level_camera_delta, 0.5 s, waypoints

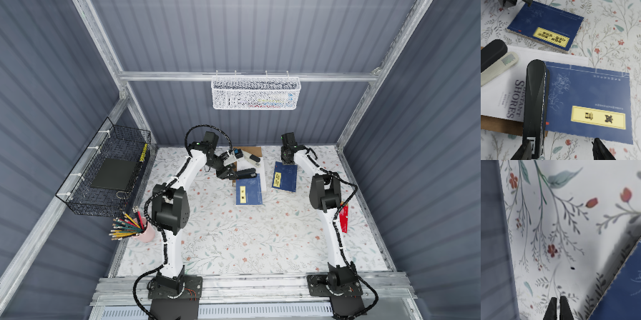R 258 868 726, 8 82 57, 3 57 -82, 0. L -30 738 529, 68 73 10, 17 -2 -99, 51. Camera 913, 0 78 63, 100 0 0

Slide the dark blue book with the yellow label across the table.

R508504495498503496500 L497492494500500498501
